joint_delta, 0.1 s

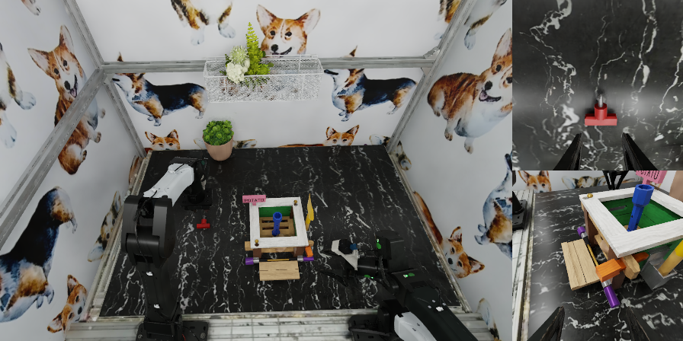R joints 7 37 12 -18 -54 -37, 163 -147 111, 31 86 -41, 94 -35 -1, 61. L joints -7 113 89 -63 0 -8, 379 254 77, 4 0 -100, 1 -100 0, 38. Camera -130 61 891, 64 -1 -76, -3 -100 -1

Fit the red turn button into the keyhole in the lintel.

R500500500500500500501 L499509497492502499499
